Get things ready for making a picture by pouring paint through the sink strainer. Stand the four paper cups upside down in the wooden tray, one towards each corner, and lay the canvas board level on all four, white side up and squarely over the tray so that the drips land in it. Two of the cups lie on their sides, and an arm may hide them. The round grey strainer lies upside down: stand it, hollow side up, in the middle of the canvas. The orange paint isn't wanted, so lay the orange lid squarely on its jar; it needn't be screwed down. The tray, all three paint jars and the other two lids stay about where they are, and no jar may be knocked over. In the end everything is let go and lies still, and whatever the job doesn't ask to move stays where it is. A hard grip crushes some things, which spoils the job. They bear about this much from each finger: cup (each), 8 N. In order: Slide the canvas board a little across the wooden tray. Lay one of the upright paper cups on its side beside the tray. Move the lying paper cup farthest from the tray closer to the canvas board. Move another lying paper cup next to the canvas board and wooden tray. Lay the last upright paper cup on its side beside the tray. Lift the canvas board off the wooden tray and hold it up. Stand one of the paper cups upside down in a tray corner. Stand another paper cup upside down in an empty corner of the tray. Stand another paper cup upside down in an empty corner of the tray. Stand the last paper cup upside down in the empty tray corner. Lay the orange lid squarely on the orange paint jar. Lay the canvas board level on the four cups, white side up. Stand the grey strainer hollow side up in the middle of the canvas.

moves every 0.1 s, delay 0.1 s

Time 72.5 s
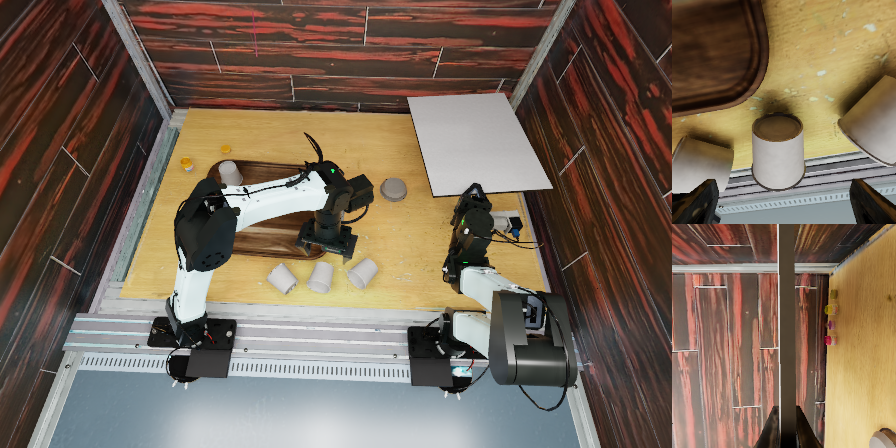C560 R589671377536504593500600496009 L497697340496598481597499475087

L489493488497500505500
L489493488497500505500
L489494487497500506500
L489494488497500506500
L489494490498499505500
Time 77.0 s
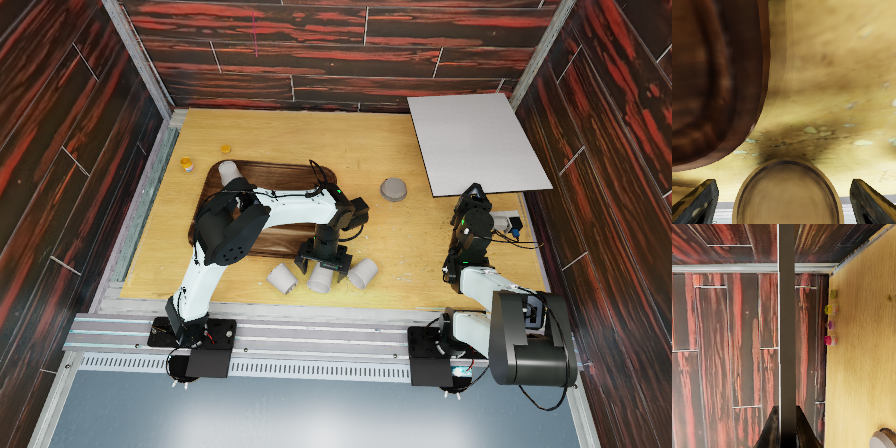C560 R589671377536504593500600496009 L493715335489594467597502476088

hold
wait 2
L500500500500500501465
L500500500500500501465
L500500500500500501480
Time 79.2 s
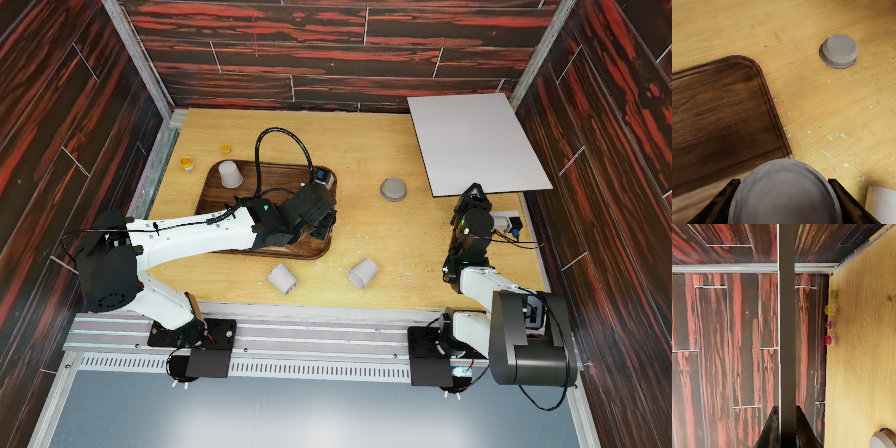C560 R589671377536504593500600496009 L494678367528566570593500463056

L485466595550466476500
L480486589541470482500
L477499585534474486500
L478511573525483491500
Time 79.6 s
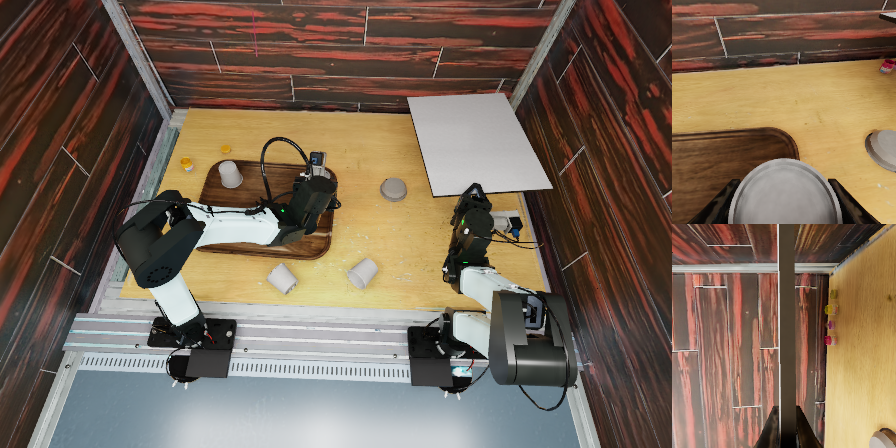C560 R589671377536504593500600496009 L493680390515538591599499485056

L484511560517491494500
L495499544515497492500
L503496534514500492500
L503494520509501495500
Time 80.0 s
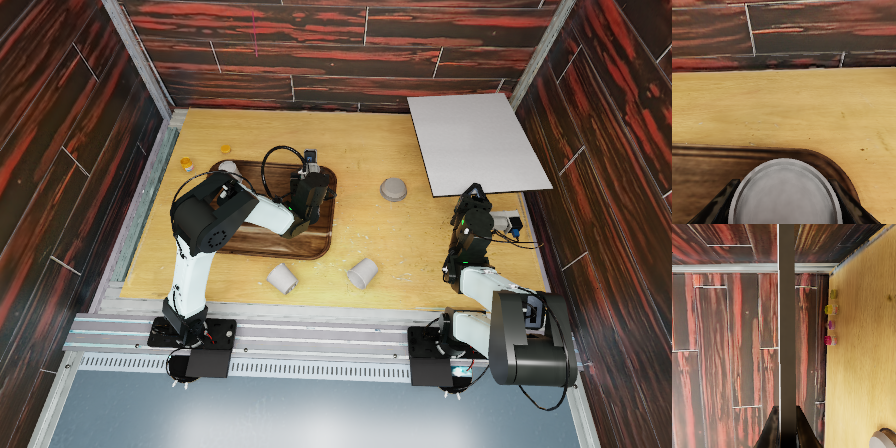C560 R589671377536504593500600496009 L485698411499529596600502500056

L499492510505500499500
L499483506505500498500
L500480505505500497500
L501479505506500496500
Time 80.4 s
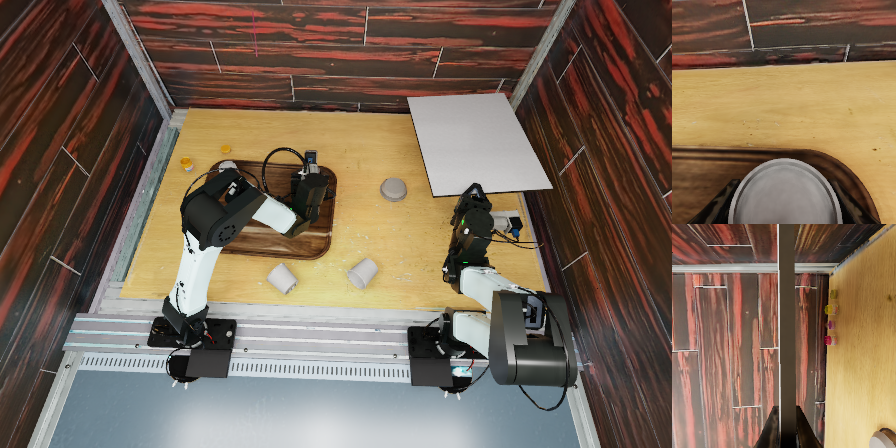C560 R589671377536504593500600496009 L484702414499530595600505500056

L502478506507500495500
L502477506507500495500
L503477506507500495500
L503477505507500495500
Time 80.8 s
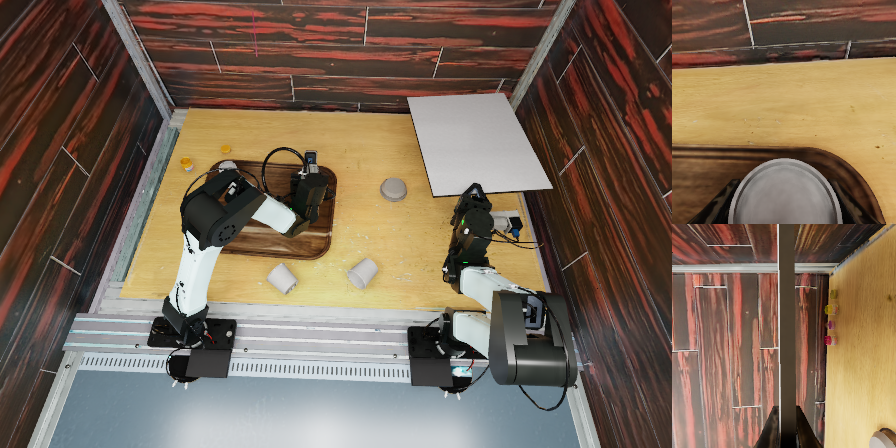C560 R589671377536504593500600496009 L484702414498530595600505500056

L503478504507500495500
L502481503506500495500
L501486502504500497500
L500492501
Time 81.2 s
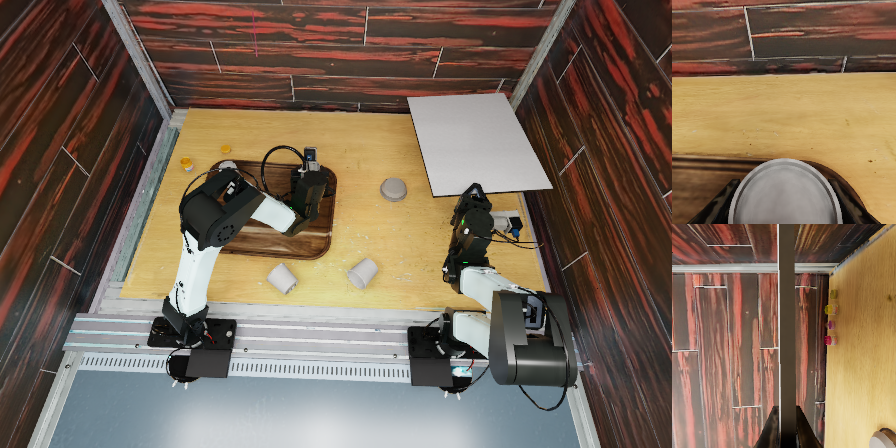C560 R589671377536504593500600496009 L485698415499526597600502500056

hold
L500502499
L500503499
L500503499
L500503499
L500503499
L500503499
L500503499
L500503499
L499503500
L500505500
L500507500
L500512500500500500500
L500518501
L500524501
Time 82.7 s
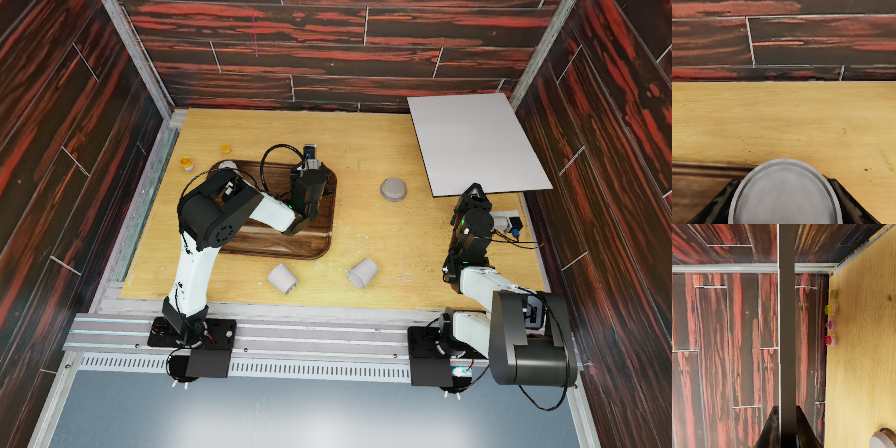C560 R589671377536504593500600496009 L485696415500524597600500500056

L500530501
L499532501500501500500
L500530502
L499524501500501499500
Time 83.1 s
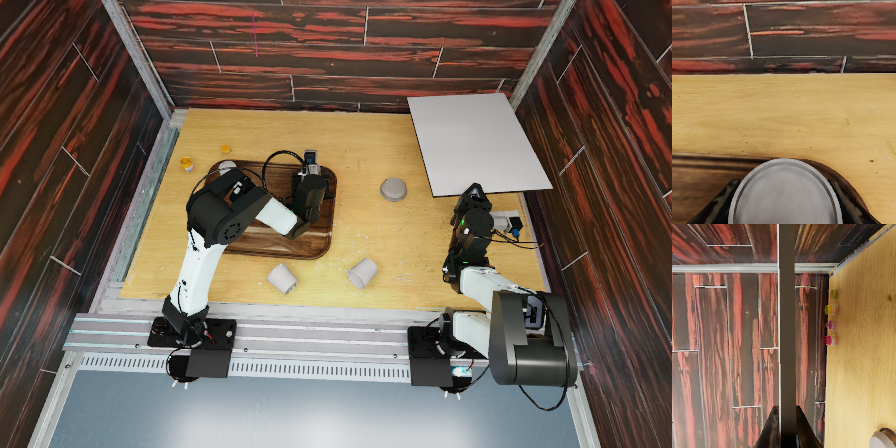C560 R589671377536504593500600496009 L485702416500524597600500500056

L498520501499500500500
L498513501
L498511500
L498512500499500500532
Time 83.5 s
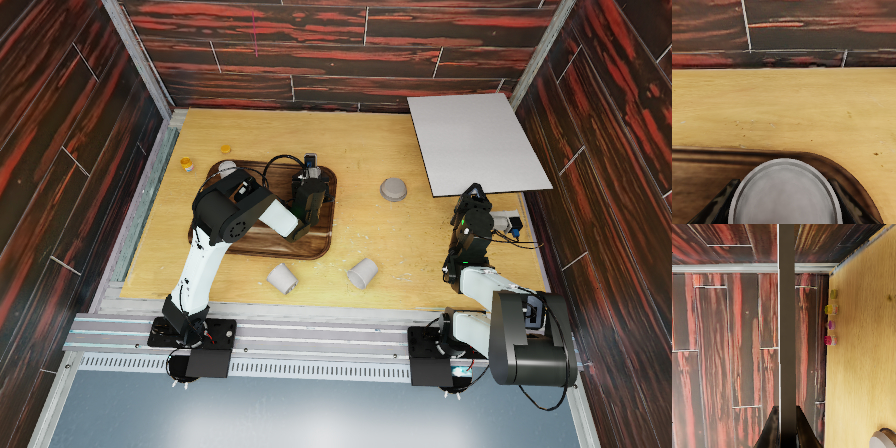C560 R589671377536504593500600496009 L485705416500524597600500500056

L498512500499500500532
L499512500499500500519
L498512500
L499511500
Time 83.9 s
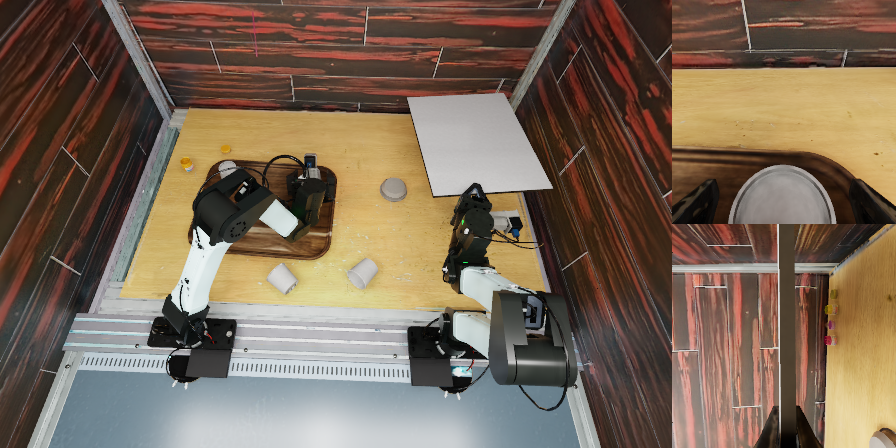C560 R589671377536504593500600496009 L485706416500524597600500500087

L499507500
L500495499
L500485498
L499469490496501503500
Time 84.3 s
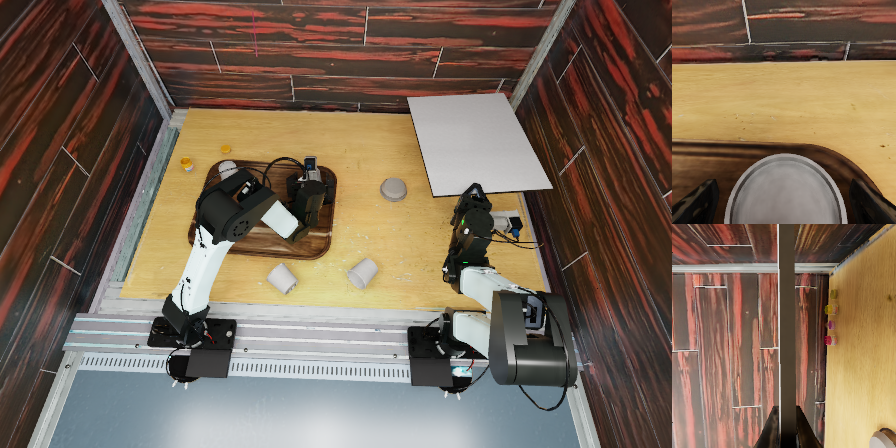C560 R589671377536504593500600496009 L484708416500525597600501499087

L499452483492503506500
L501449464480509512500
L504461447469514518500
L505492420452522526500
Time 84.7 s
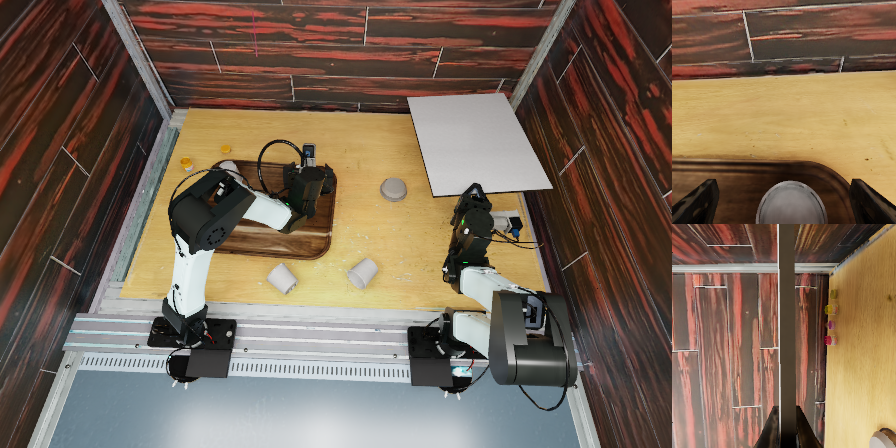C560 R589671377536504593500600496009 L484692412502531595600505496087

L506518400439527532500
L506529387431529535500
L504528374426529536500
L507515368424526535500
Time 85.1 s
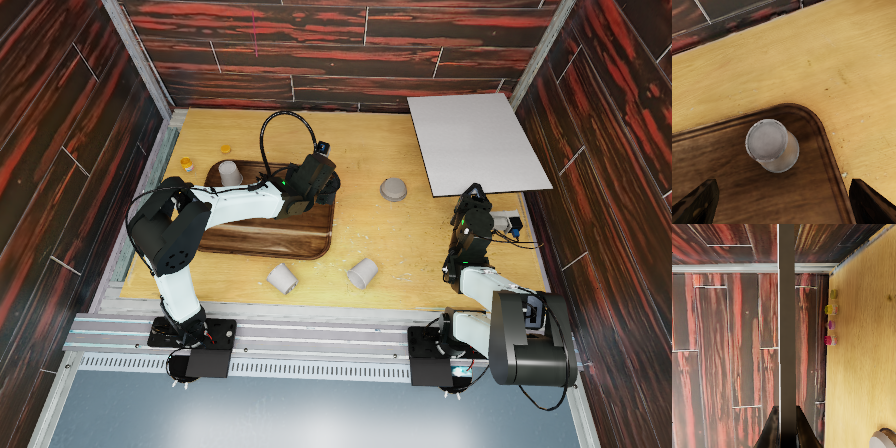C560 R589671377536504593500600496009 L489689395510566574593519470087

L510504364423524535500
L517507371429519533500
L520510377435515532500
L529513391452511523500
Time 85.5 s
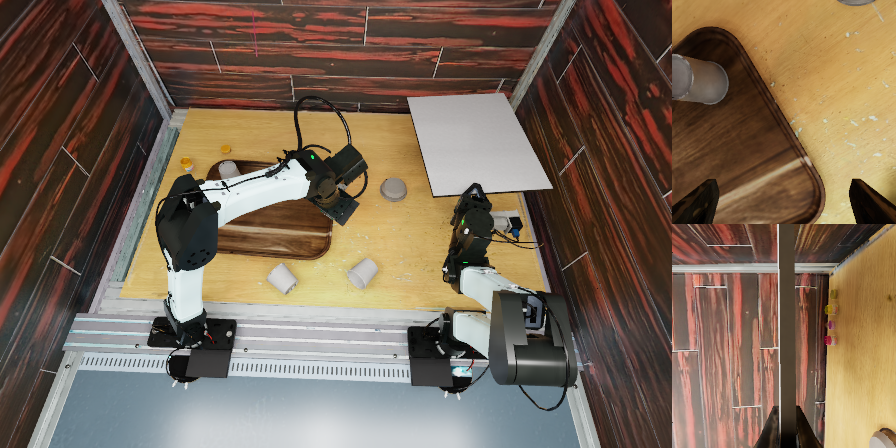C560 R589671377536504593500600496009 L502689371506595532579515440087

L534514408469507514500
L528513431485502505500
L531511455496498497500
L525505471501497495500
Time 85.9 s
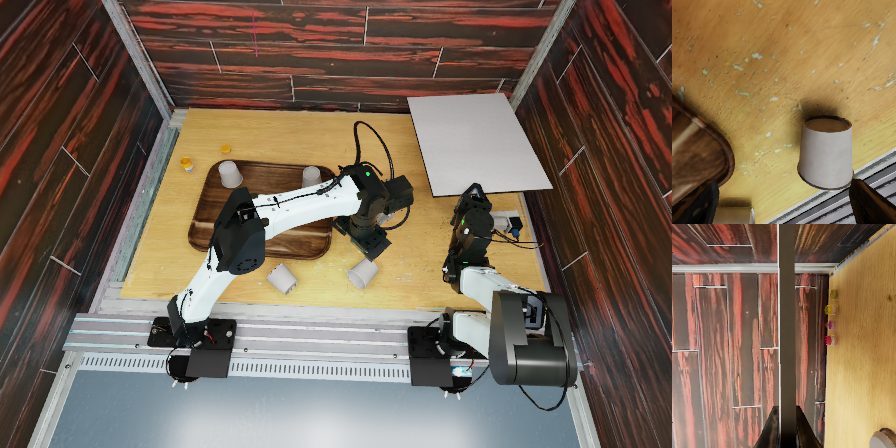C560 R589671377536504593500600496009 L517694346499600505570504428087

L521502478503497495500
L508502485501498499500
L499502488
L493501492500499503500
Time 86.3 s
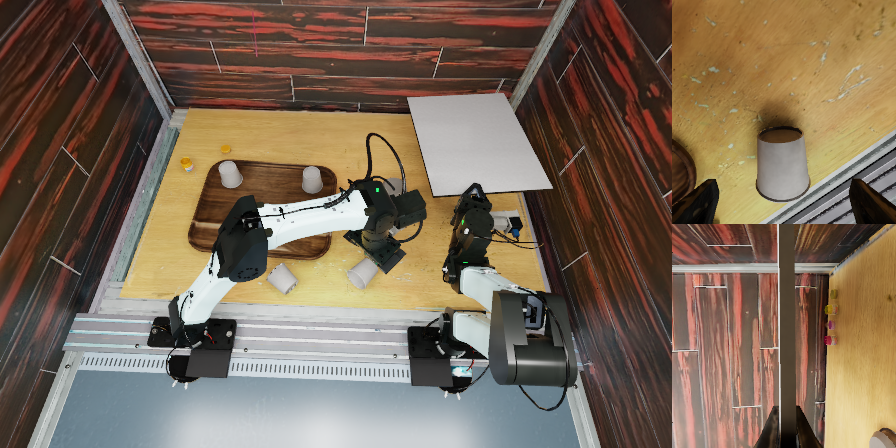C560 R589671377536504593500600496009 L526695341508599507571499429087

L490502493499499504500
L489502492499499505500
L489500492499499505500
L489499493499500504500
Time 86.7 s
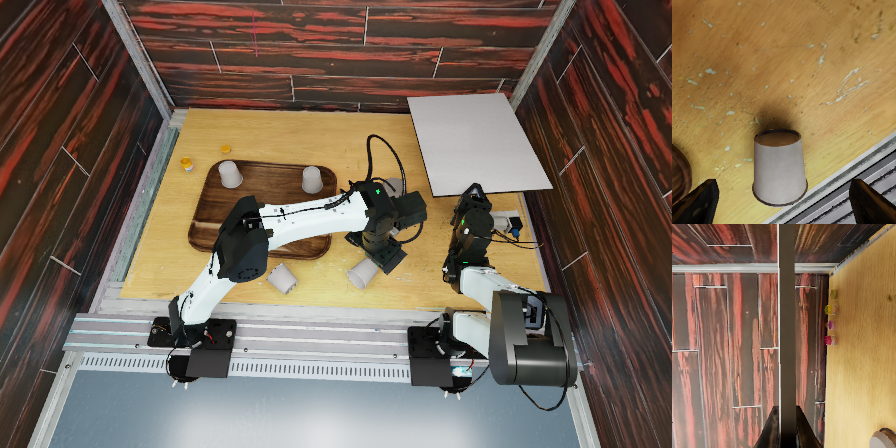C560 R589671377536504593500600496009 L526696341508599507572499430087

L491499494500500504500
L493497496
L497494499
L499494501
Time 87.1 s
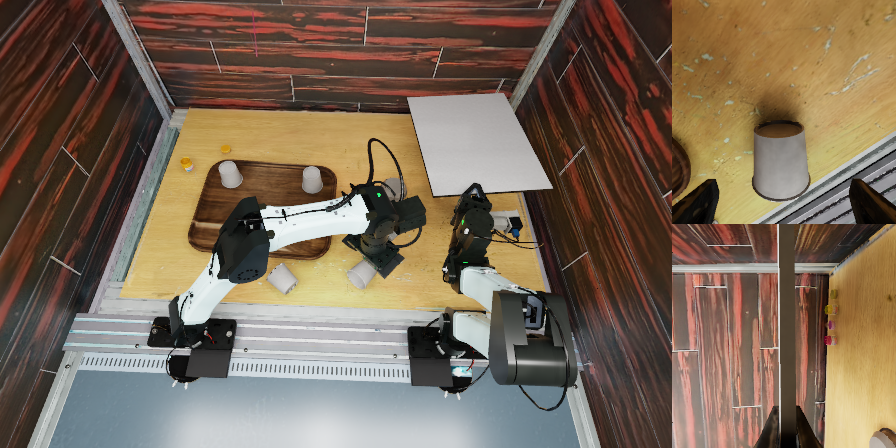C560 R589671377536504593500600496009 L524697339504600506572501430087

L500493502
L501493502
L501494502
L502496501
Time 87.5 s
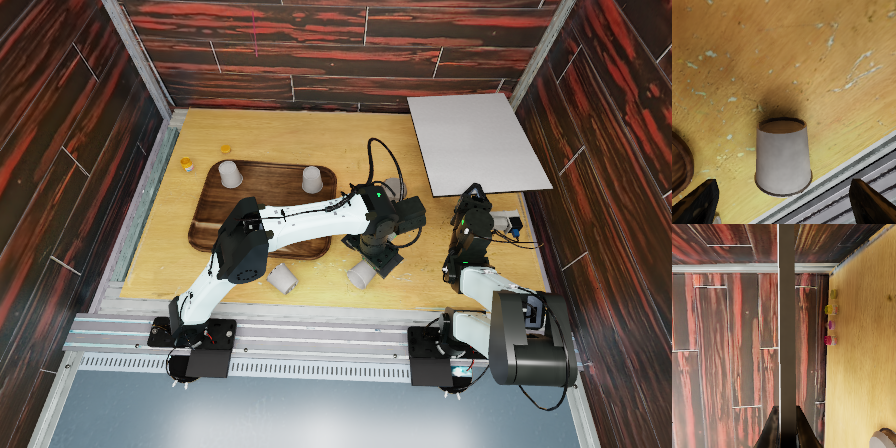C560 R589671377536504593500600496009 L523696339503600507572502430087

L502498501
L502500501
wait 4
L495507498495499505500
L488514494491499510500
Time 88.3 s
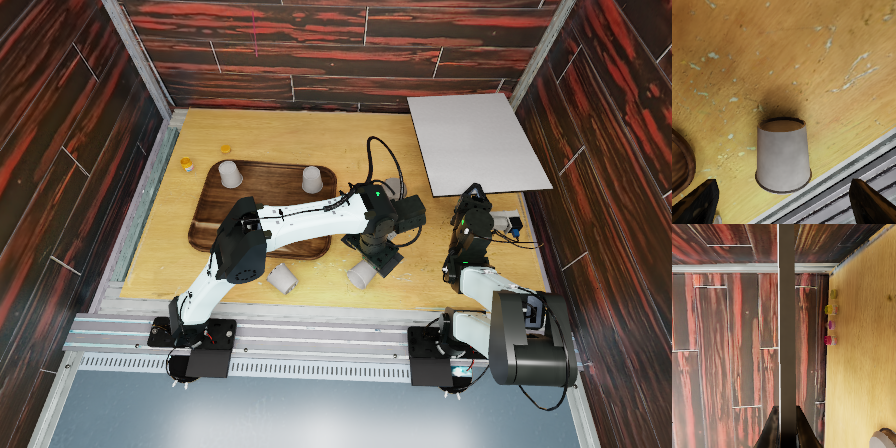C560 R589671377536504593500600496009 L524695339504600507572502430087

L483530491484498518500
L477551487477497525500
L480561490478497524500
L483558491480498519500
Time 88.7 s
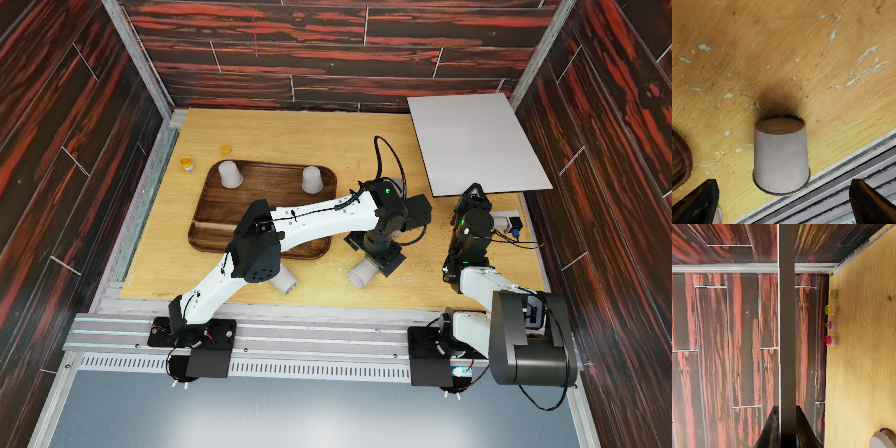C560 R589671377536504593500600496009 L523700339494600499572504431087

L495544495488499508500
L508535500494500499500
L506525500496501498500
L500523500496501500500
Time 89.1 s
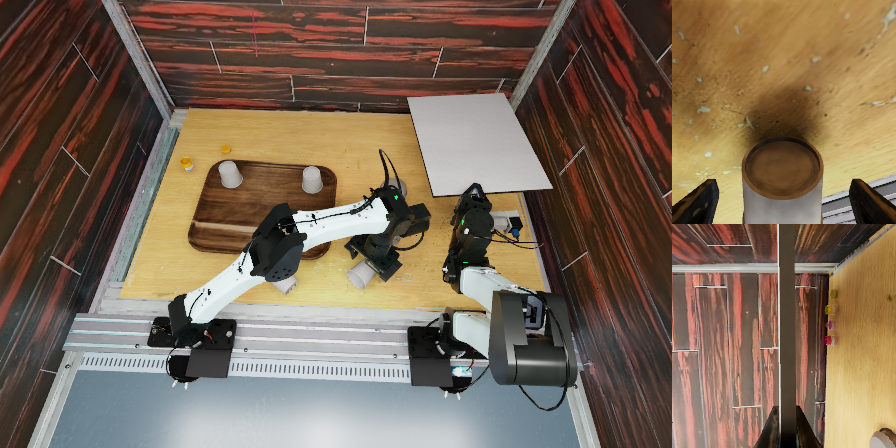C560 R589671377536504593500600496009 L523710339487599491574503432087

L493521497495501503500
L492520497495501503500
L493517497495501503500
L494515497496500503500
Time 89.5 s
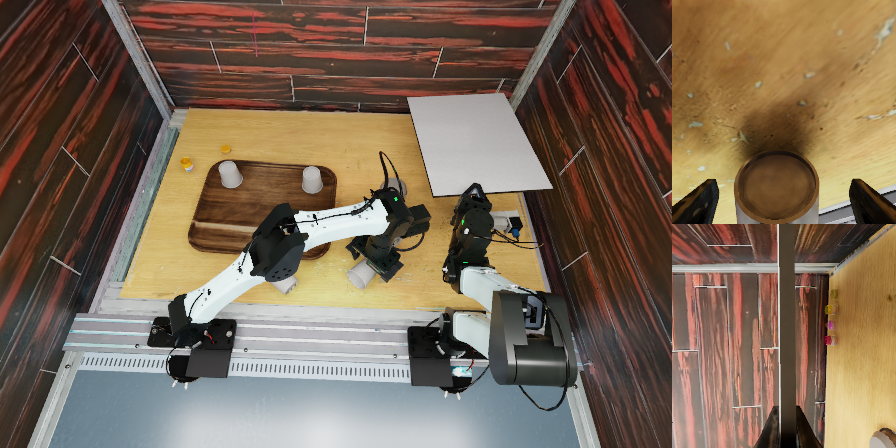C560 R589671377536504593500600496009 L524712339488599491573503432087

L494514497496500503500
L494514497496500503500
L493513497496500503500
L495511498497501502500
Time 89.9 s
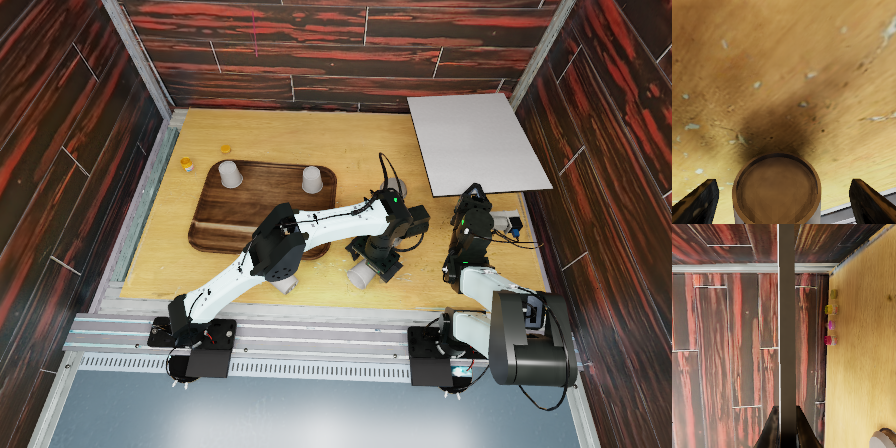C560 R589671377536504593500600496009 L523713339488599490574502432087

L497509498498501502500
L499506498
L499504499
hold
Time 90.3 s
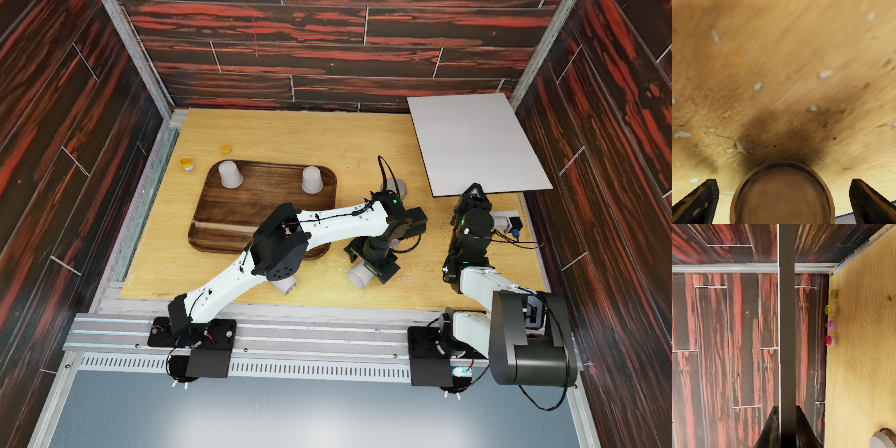C560 R589671377536504593500600496009 L522716339486598488573502432087

hold
hold
L500499500500500500465
L500499500500500500465
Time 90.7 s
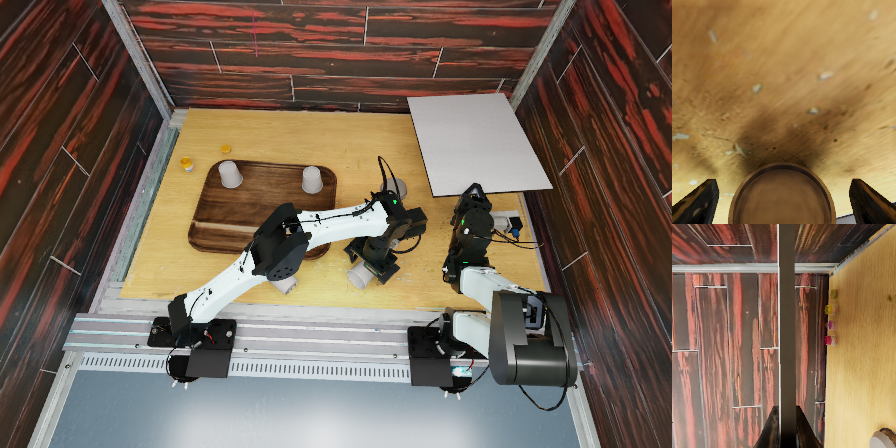C560 R589671377536504593500600496009 L522716339486598488573502432087

L500499500500500500480
hold
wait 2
L510485502500501489507
L519471505501502479500
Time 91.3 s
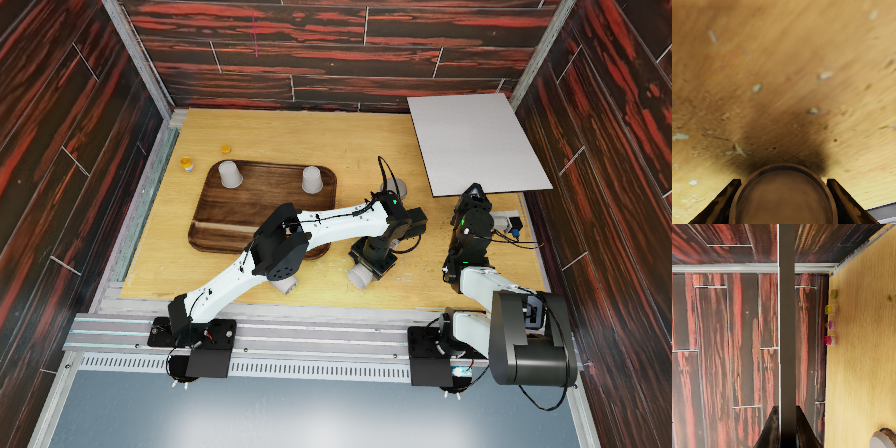C560 R589671377536504593500600496009 L522716339486598488573502432055

L526436508501507458500
L534403513502512440500
L529379519508517428500
L525370523513521422500
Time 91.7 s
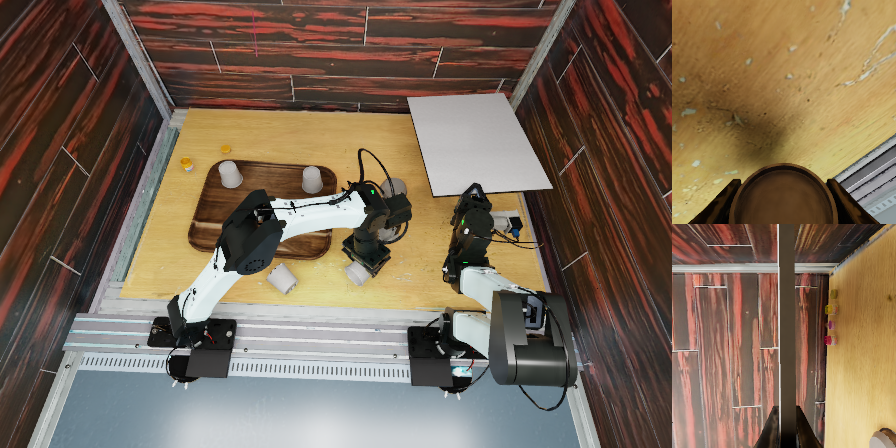C560 R589671377536504593500600496009 L522704339514597483567477429055

L507389526522524425500
L494407528529524429500
L476430535540522435500
L465438542550519436500
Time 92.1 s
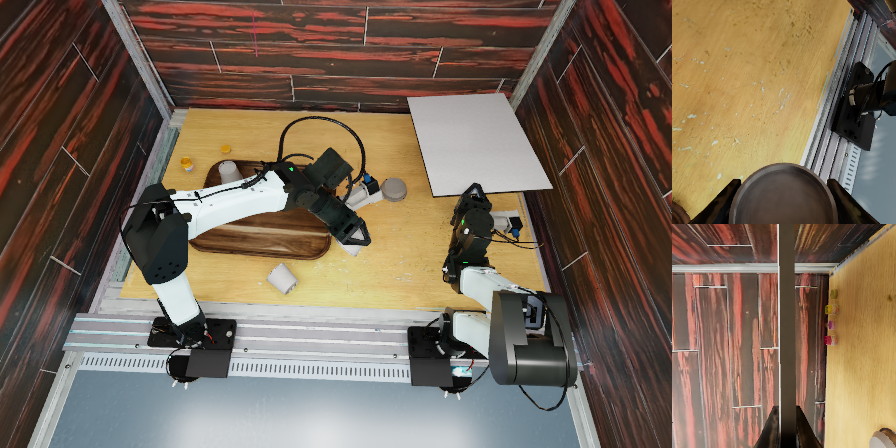C560 R589671377536504593500600496009 L518679346565575486536453420055

L457454543558516444500
L452464542564515450500
L455484533559512462500
L458501527554510471500
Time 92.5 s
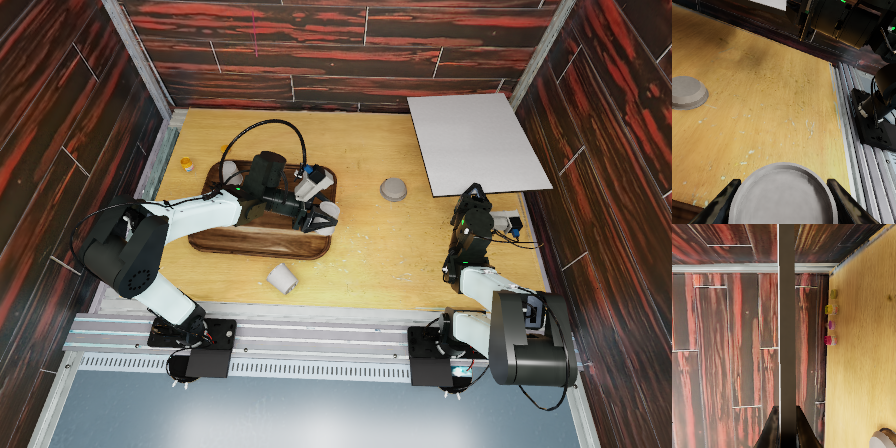C560 R589671377536504593500600496009 L500678362593536501511475404055

L471516518543508480500
L485519510535507486500
L493516499517505493500
L493518493500502500500
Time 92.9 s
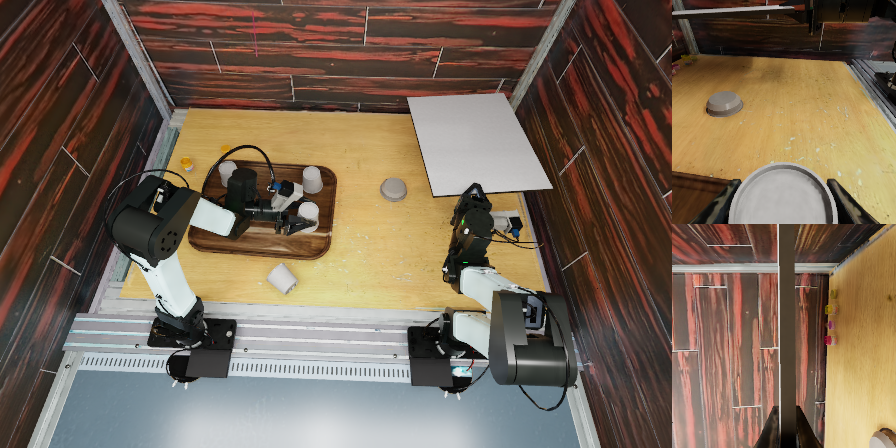C560 R589671377536504593500600496009 L490692369598520506506498400055

L493507494497501501500
L496502497
L498497497
L499495497502501498500
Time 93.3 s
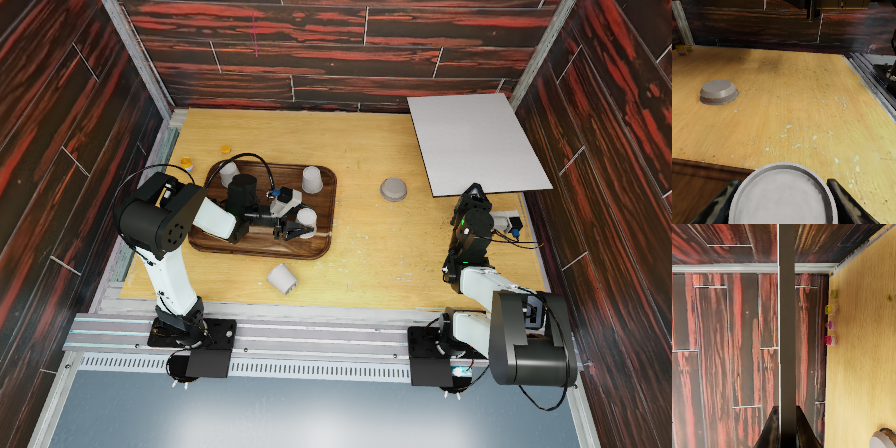C560 R589671377536504593500600496009 L488696368597522505506495400055

L500494498503501498500
L500493498503501498500
L500492500504501498500
L500492500504501498500
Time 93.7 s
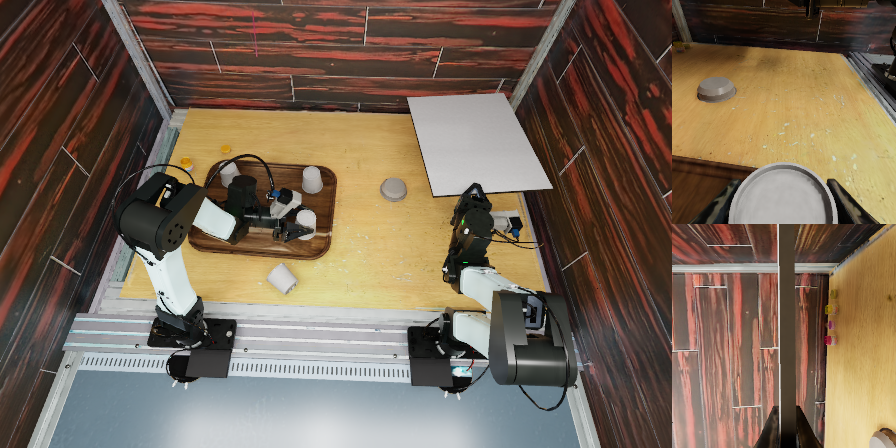C560 R589671377536504593500600496009 L488697367597523505506494400055

L500493501503501498500
L500494501
L500496500
L501497501
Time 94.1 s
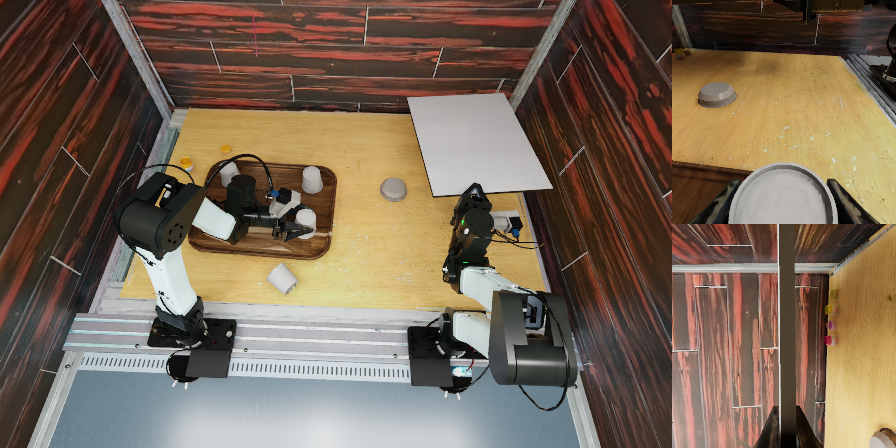C560 R589671377536504593500600496009 L488695367598521504505497400055

L500498501
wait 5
L501502501
L501504501501500500500
L502510502
L502517502502499500500
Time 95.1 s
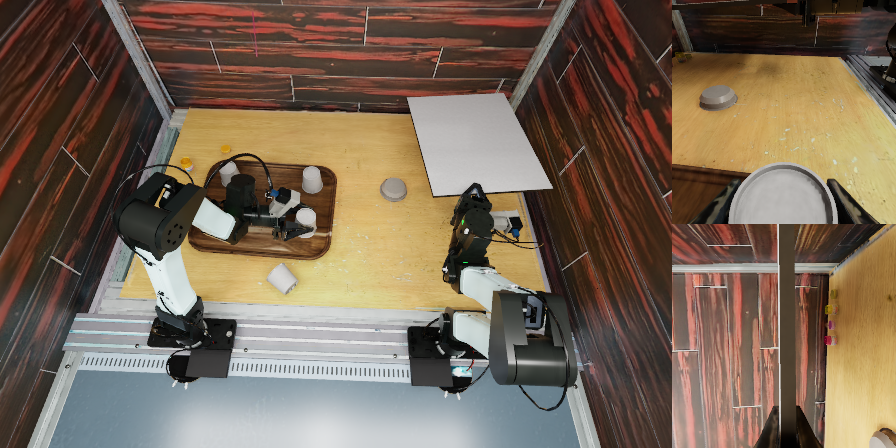C560 R589671377536504593500600496009 L488694367598520504505498400055

L503525501
L503528501
L502525500
L500522499
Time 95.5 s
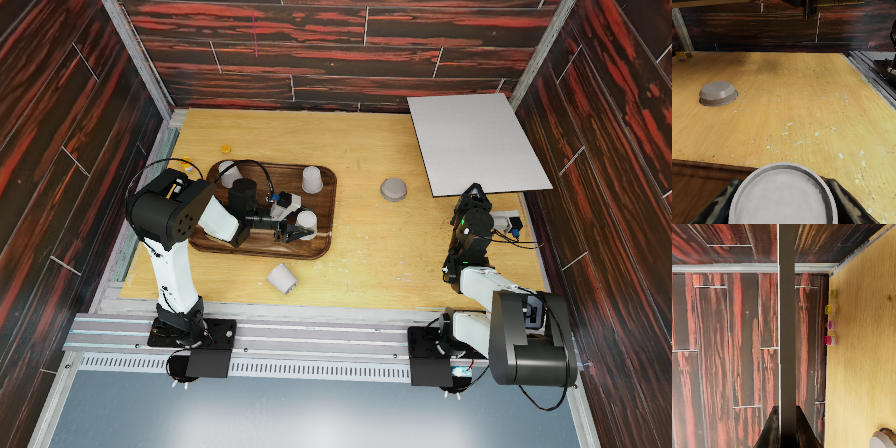C560 R589671377536504593500600496009 L488700368598519505505500400055

L498517498498499501500
L496514497497499502500
L496511497497499502500
L497511498496499502500
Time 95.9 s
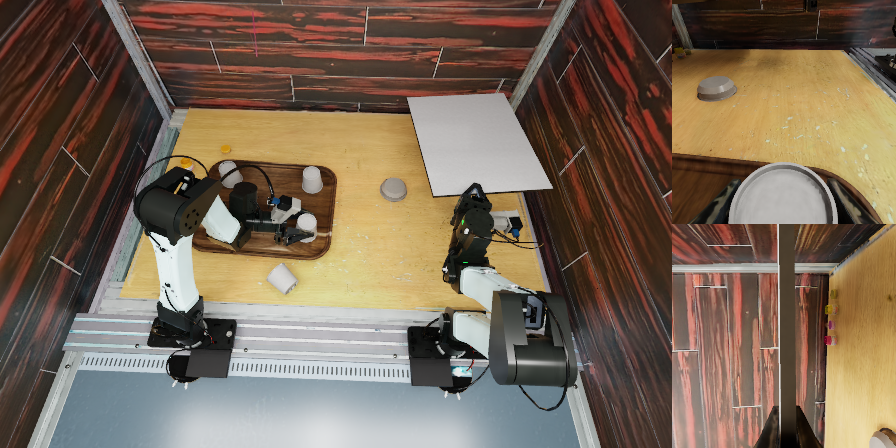C560 R589671377536504593500600496009 L488702368598519505505500400055

L498511497497500502533
L499510497497500502533
L499510497497500502520
L499510497497500502500
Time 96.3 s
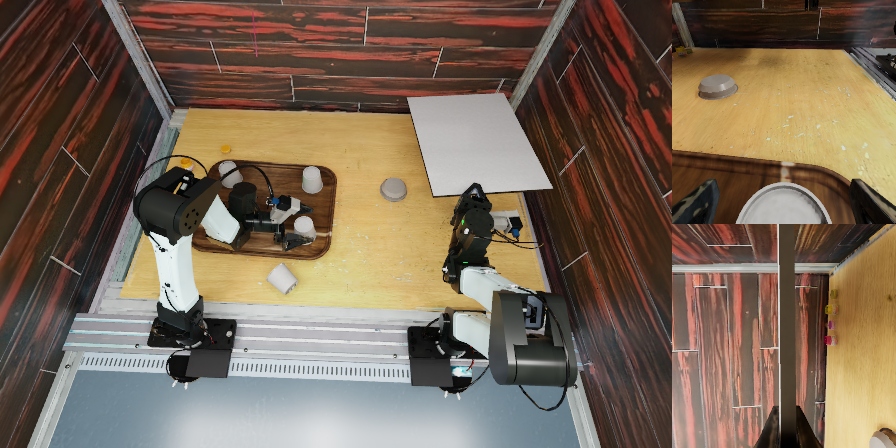C560 R589671377536504593500600496009 L488703368598520505505499400087

L499509497
L499508498
L498501497497500501500
L497492496496500501500
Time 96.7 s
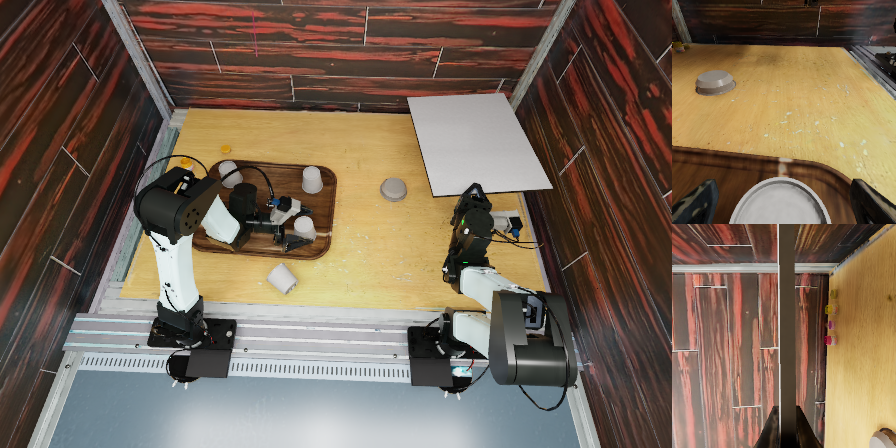C560 R589671377536504593500600496009 L487704367598521505505498400088

L492477489490501505500
L487461482487502508500
L480454460482508520500
L474460439476513531500
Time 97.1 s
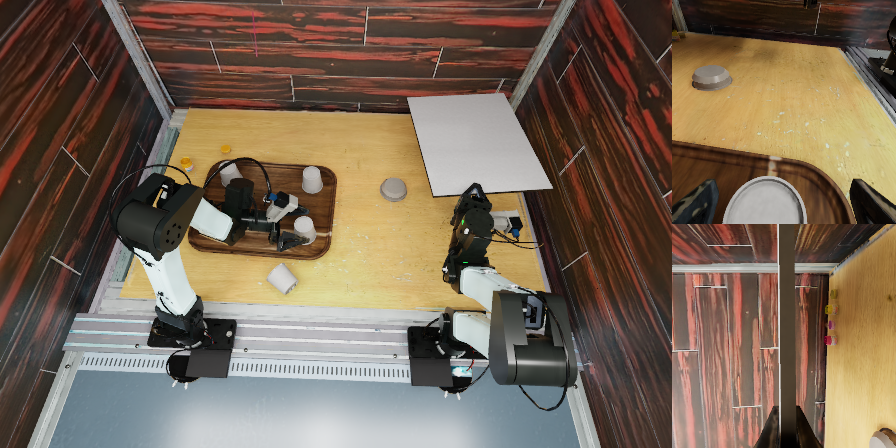C560 R589671377536504593500600496009 L485697365596526503506492401088

L466471423481521546500
L455473408487529560500
L449471408504536569500
L444467408518544576500
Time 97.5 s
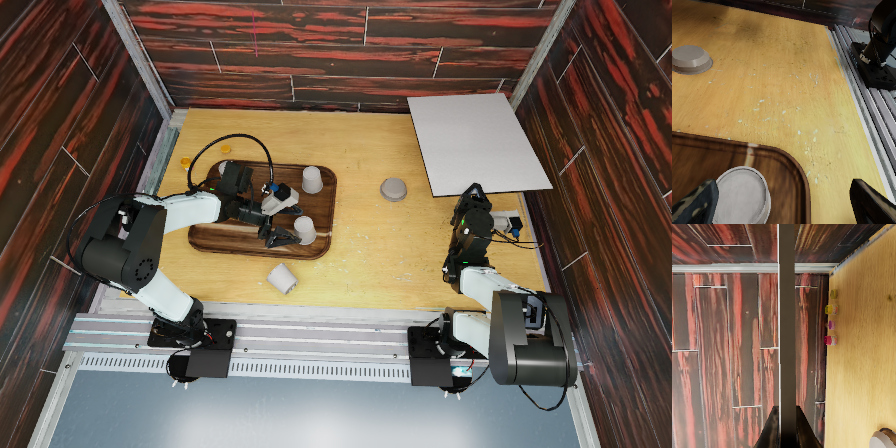C560 R589671377536504593500600496009 L481690358588547493501484401088

L443475415527548580500
L439487427533548581500
L444507447532542576500
L451527475529531567500
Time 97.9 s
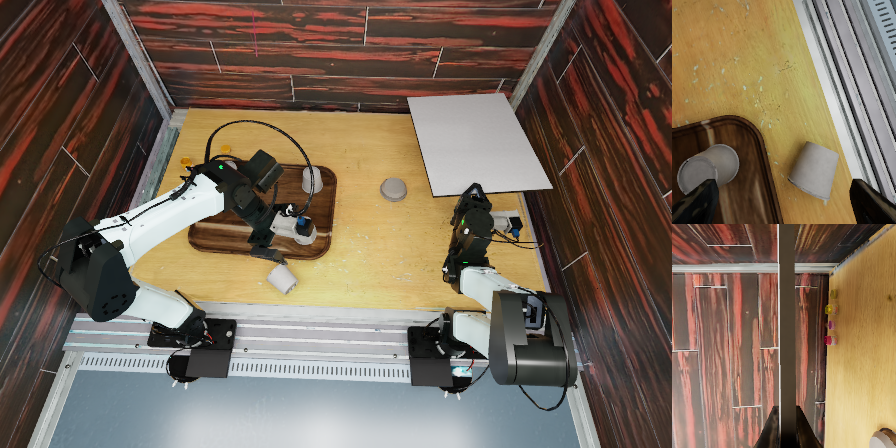C560 R589671377536504593500600496009 L476681337541590487462504407088

L463535497525521556500
L476532510524516546500
L494519508519510525500
L510508502514506509500
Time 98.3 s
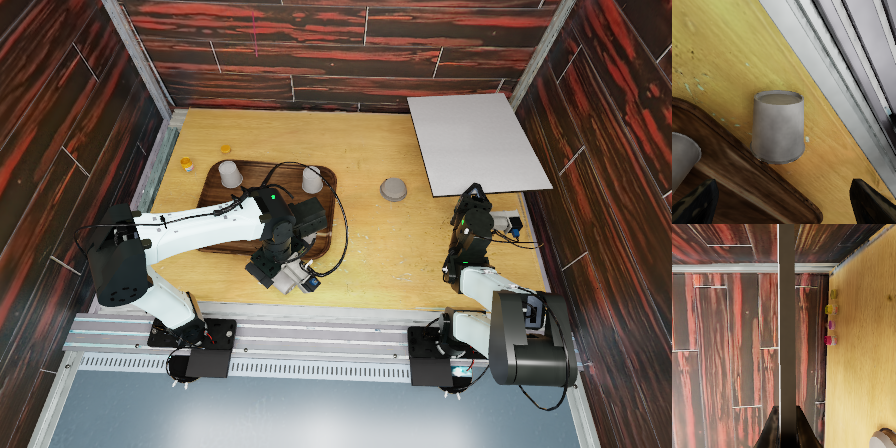C560 R589671377536504593500600496009 L468694332487599504436495424088

L511498501510502500500
L506497501507500499500
L501497503505498500500
L499497502504498501500
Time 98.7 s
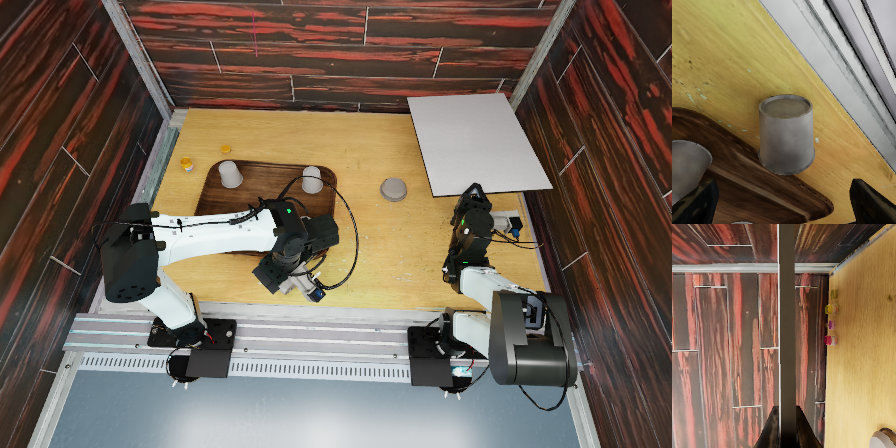C560 R589671377536504593500600496009 L471695331485598512431498427088

L498497501503498501500
L498497501503499501500
L498497500
L498497500
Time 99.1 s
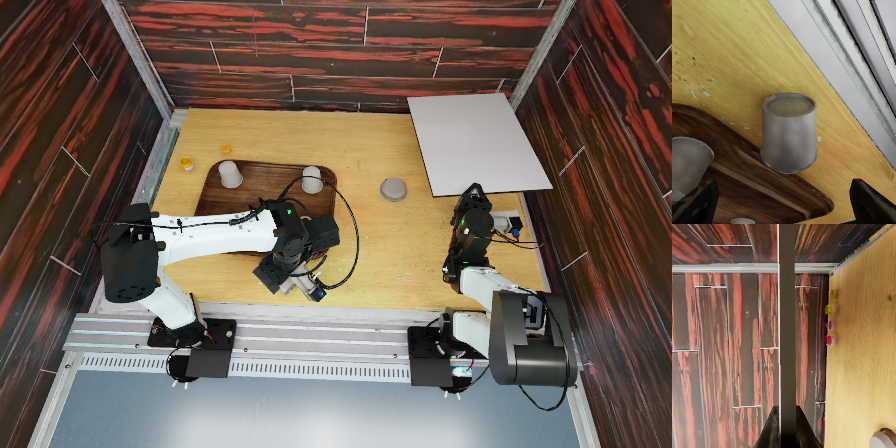C560 R589671377536504593500600496009 L472695332485598514432500427088

L498498500
L498498500
L498498499
L498498499
